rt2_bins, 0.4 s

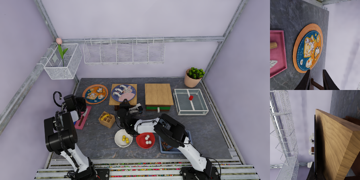R 425 116 135, 100 1 -8, -8 -1 -100, 2. L 462 423 102, 86 1 -51, 51 -1 86, 22. Camera -113 52 887, 64 0 -77, -2 -100 -1

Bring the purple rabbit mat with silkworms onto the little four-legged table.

0 128 127 128 127 128 127 255 120 125 145 128 129 129 193
